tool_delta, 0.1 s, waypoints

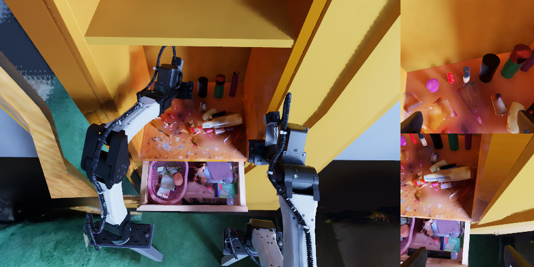R 203 619 361, -6 67 74, 100 0 7, 75. L -73 678 672, 21 51 83, 97 0 -24, 93. Camera 895, 1 84 54, 100 -2 0

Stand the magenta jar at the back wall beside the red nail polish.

R500500501500500500501 L507500494499501501501
